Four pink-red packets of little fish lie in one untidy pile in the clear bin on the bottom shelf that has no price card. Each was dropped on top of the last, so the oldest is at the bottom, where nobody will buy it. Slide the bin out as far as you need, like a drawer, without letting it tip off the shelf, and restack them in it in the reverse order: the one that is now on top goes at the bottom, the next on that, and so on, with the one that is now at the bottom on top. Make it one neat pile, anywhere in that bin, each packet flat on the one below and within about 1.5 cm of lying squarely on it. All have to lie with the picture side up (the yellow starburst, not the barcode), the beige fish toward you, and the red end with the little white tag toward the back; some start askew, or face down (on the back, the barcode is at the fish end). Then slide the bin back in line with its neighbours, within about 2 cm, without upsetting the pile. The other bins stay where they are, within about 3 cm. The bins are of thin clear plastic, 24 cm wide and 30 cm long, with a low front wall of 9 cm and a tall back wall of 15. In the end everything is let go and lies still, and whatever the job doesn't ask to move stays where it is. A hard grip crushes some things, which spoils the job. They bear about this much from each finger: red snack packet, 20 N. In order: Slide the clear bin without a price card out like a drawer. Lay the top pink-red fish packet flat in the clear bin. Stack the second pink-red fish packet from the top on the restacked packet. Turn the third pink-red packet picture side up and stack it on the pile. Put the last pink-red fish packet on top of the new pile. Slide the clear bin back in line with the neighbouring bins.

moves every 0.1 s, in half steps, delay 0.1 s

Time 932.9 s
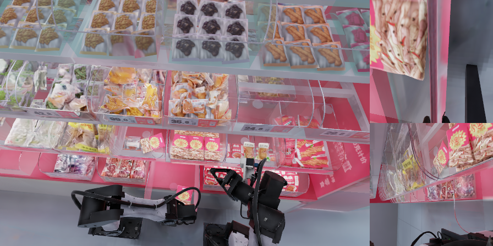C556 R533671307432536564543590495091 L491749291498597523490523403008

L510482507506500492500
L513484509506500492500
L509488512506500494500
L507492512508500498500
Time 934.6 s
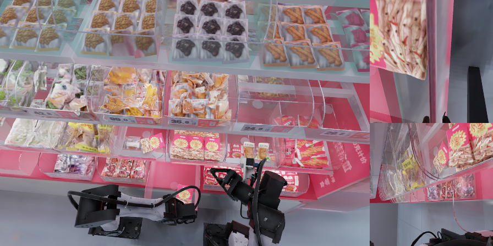C556 R533671307432536564543590495091 L491747292501597525492525404009

L499502524
L502502534
L502504538498506504500
L504504542498508504500
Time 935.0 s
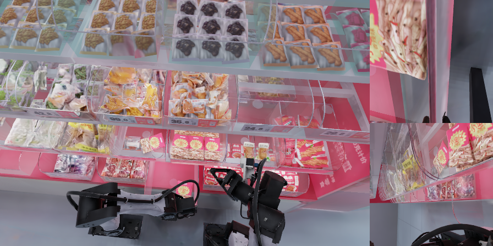C556 R533671307432536564543590495091 L491747297501597525495525403009

L504508542498508504500
L506510542498508504500
L506512542496508506500
L508514542496510504500
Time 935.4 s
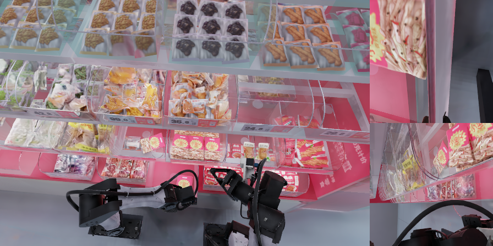C556 R533671307432536564543590495091 L492746305501597526495526404009

L510514541496510504500
L510514539494510504500
L512512539494508502500
L511514523494508502500
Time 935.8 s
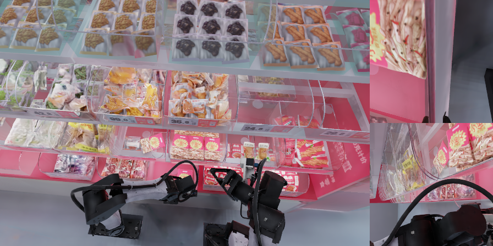C556 R533671307432536564543590495091 L492746314500596527495527404009

L511514517494510500500
L511514515492510500500
L511514519492508500500
L513514509492506500500
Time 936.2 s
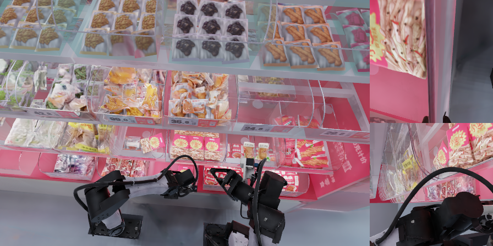C556 R533671307432536564543590495091 L493746319500596527493527404009

L512516505492506500500
L512516505492506500500
L512516507492506498500
L512516503492506498500
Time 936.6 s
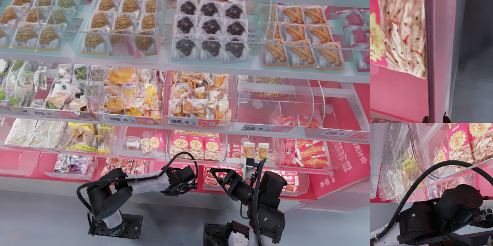C556 R533671307432536564543590495091 L493747322499596527493527404009

L514520499492506498500
L516524497492506496500
L516524497494506496500
L514520493492504496500
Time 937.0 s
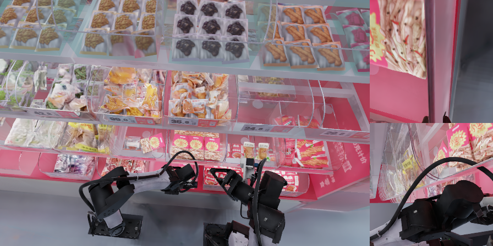C556 R533671307432536564543590495091 L493748324499596528493527404009

L509520489492504498500
L505520490490504501500
L505518490492504500500
L507518490492504498500
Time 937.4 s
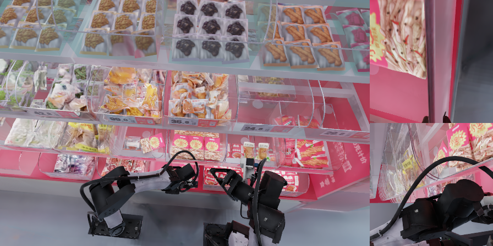C556 R533671307432536564543590495091 L494748324500596528493528404009

L507516488492504498500
L507514488492504498500
L503512488492504500500
L503512488492504500500
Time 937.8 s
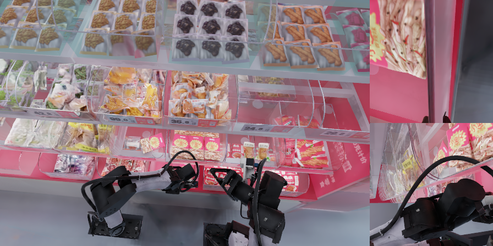C556 R533671307432536564543590495091 L494749325500596528493528404009

L503510488492504500500
L503508488492504498500
L501506490494504498500
L501504490494502498500
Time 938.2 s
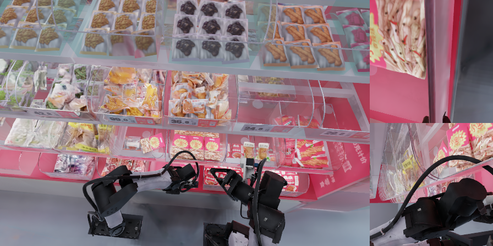C556 R533671307432536564543590495091 L494749324500596527492527404009

L501504490
L501504490
L502504492
L500502494
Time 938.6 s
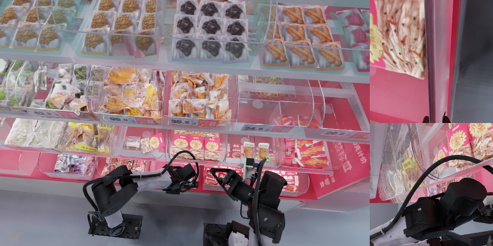C556 R533671307432536564543590495091 L495750324500597526492526404009

L500502494
L498502496
hold
hold
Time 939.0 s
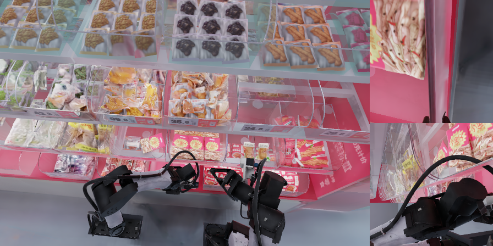C556 R533671307432536564543590495091 L495750324501597525492525404009

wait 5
L498500498500500500534
L500498500500500500534
L506484500502500498519
L514470501504498494500
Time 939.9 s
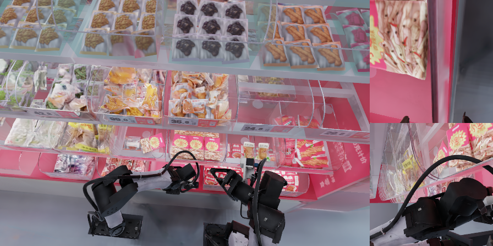C556 R533671307432536564543590495091 L495750324501597525491525404042

L516444499506496492500
L518422497505496490500
L507410480505486488500
L494408466505476486500
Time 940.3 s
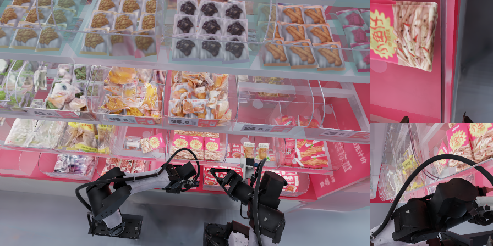C556 R533671307432536564543590495091 L496742323504596527491527404042

L468406458503464488500
L450404461501454490500
L432404474504448492500
L421406484506444492500
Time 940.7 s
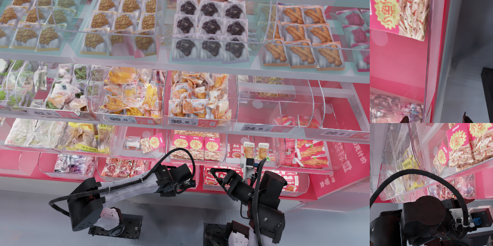C556 R533671307432536564543590495091 L489727315503597526504526403042

L413408493506444492500
L410410499506444494500
L402414498504444500500
L393420490500448504500
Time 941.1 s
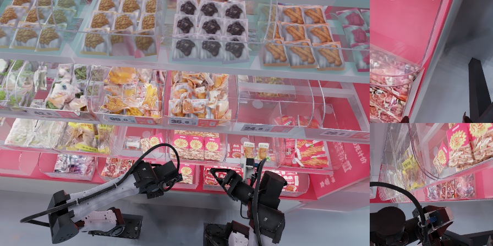C556 R533671307432536564543590495091 L473712311498597525526525407042

L419442493502458504500
L450464499504470502500
L470480502502480504500
L474486501500482506500
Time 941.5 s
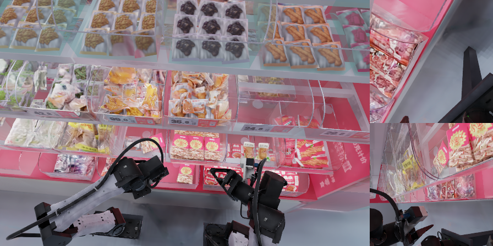C556 R533671307432536564543590495091 L462703309492597523541524412042

L476484501502484506500
L478484501502486504500
L476484503502486504500
L476484501502486504500
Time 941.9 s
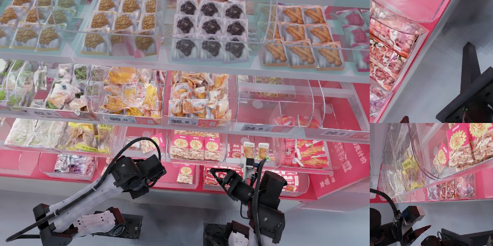C556 R533671307432536564543590495091 L459702308490597521543524413042

L482488503502488504500
L488492505504490504500
L490494505504490504500
L490494505504490504500
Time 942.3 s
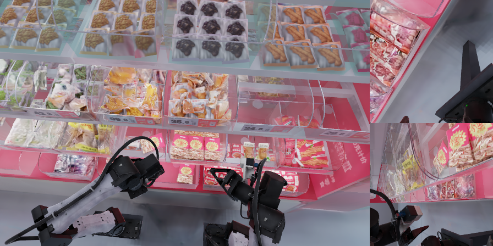C556 R533671307432536564543590495091 L458701308489597521545524414042

L490494505504490504500
L490494505504490504500
L492494504502492502500
L494496504
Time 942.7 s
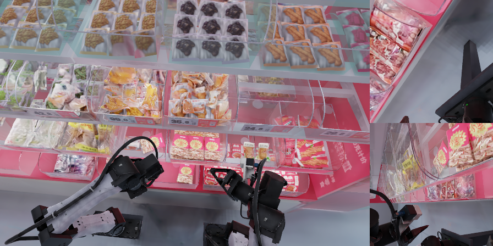C556 R533671307432536564543590495091 L457700308488597522547525415042

L496498502
hold
hold
hold
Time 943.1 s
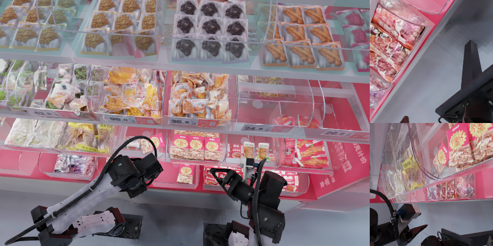C556 R533671307432536564543590495091 L456700308487597522548526416042

hold
hold
hold
hold
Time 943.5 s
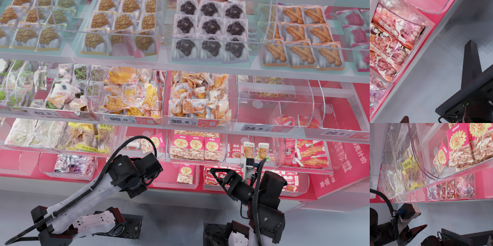C556 R533671307432536564543590495091 L456700308487597522549526416042

hold
hold
hold
hold
